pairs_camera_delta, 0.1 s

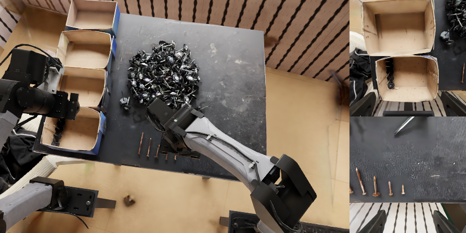R 17 98 834, 0 32 95, 99 14 -5, 66. L -315 -30 765, 3 5 100, 99 13 -4, 92. Camera 903, 0 -32 -95

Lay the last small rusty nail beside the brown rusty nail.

R: position x=+70 y=-12 z=-28 rotation rx=-0.1 ry=+0.1 rz=-0.5 grip=+26 | L: position x=+0 y=+0 z=+0 grip=+1
